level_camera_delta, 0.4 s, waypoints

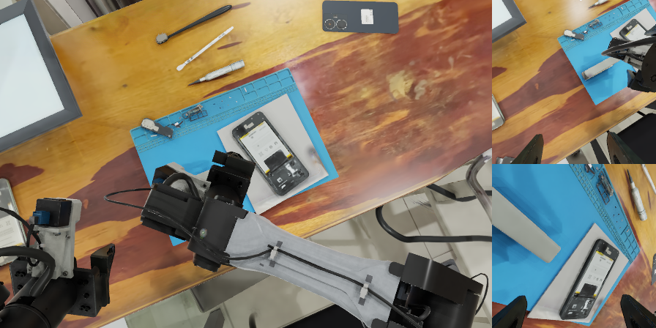R -34 705 93, 5 85 52, 31 -51 80, 91. L -219 559 -26, 9 86 50, 99 -4 -11, 62. Camera 790, 0 99 17, 100 0 0

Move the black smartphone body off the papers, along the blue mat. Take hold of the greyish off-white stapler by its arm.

R554511536460544518501 L544565549509561495499
